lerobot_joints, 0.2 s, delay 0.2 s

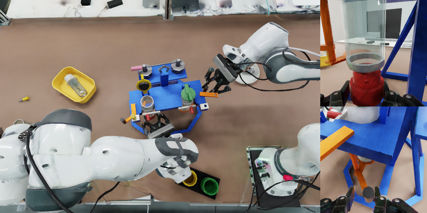R joints 118 -76 -88 -142 -49 128 -53, 322 -173 205, -31 56 -76, 87 49 1, 36. L joints -85 39 -5 -114 61 87 -158, 236 100 102, 87 45 -17, 46 -89 -2, 54. Camera -14 30 934, 33 2 -94, 0 -100 -2
{"right_j1.pos": 118.5, "right_j2.pos": -76.2, "right_j3.pos": -87.9, "right_j4.pos": -142.0, "right_j5.pos": -48.9, "right_j6.pos": 127.5, "right_j7.pos": -52.7, "right_grip.pos": 42, "left_j1.pos": -85.4, "left_j2.pos": 38.7, "left_j3.pos": -5.1, "left_j4.pos": -114.2, "left_j5.pos": 60.9, "left_j6.pos": 86.9, "left_j7.pos": -158.0, "left_grip.pos": 64}

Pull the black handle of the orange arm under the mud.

{"right_j1.pos": 118.5, "right_j2.pos": -76.2, "right_j3.pos": -87.9, "right_j4.pos": -142.0, "right_j5.pos": -48.9, "right_j6.pos": 127.5, "right_j7.pos": -52.7, "right_grip.pos": 43, "left_j1.pos": -85.9, "left_j2.pos": 40.9, "left_j3.pos": -4.8, "left_j4.pos": -111.4, "left_j5.pos": 58.8, "left_j6.pos": 85.9, "left_j7.pos": -158.6, "left_grip.pos": 17}
